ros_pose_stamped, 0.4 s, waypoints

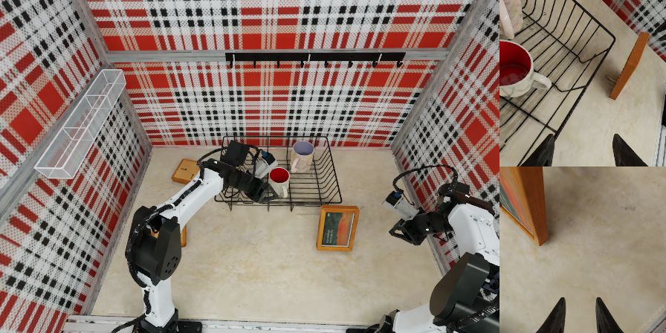R 286 -379 138, 28 31 -91, 67 -74 -5, 29. L 384 12 188, 13 -74 -66, -78 -48 40, 57. Camera -91 42 887, 64 4 -77, 4 -100 -2
right_pose: {position: {x: 0.2864, y: -0.3790, z: 0.1376}, orientation: {x: -0.913, y: -0.349, z: -0.188, w: 0.098}}
right_gripper: {position: 0.0294}
left_pose: {position: {x: 0.3843, y: 0.0117, z: 0.1877}, orientation: {x: 0.830, y: -0.375, z: 0.230, w: 0.342}}
left_gripper: {position: 0.0569}

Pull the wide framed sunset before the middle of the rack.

right_pose: {position: {x: 0.2864, y: -0.3790, z: 0.1376}, orientation: {x: -0.913, y: -0.349, z: -0.187, w: 0.098}}
right_gripper: {position: 0.0305}
left_pose: {position: {x: 0.3782, y: 0.1858, z: 0.1825}, orientation: {x: 0.911, y: -0.201, z: 0.324, w: 0.159}}
left_gripper: {position: 0.0578}
